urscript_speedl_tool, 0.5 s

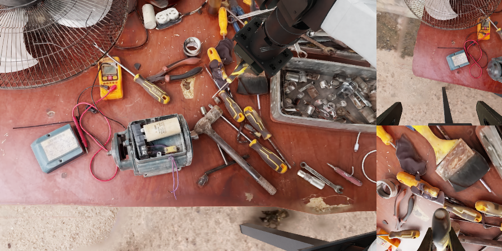R 170 455 284, -8 99 14, 72 16 -68, 19. L -299 267 26, -9 90 44, 98 0 19, 92. Camera 573, 10 95 30, 99 -10 0

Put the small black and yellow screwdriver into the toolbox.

speedl(in_tool([0.091, 0.088, -0.011, -0.03, 0.03, 0.04]), a=5) # right
rq_move(222) # right
speedl(in_tool([0.000, 0.000, 0.000, 0.00, 0.00, 0.00]), a=5) # left
rq_move(0) # left
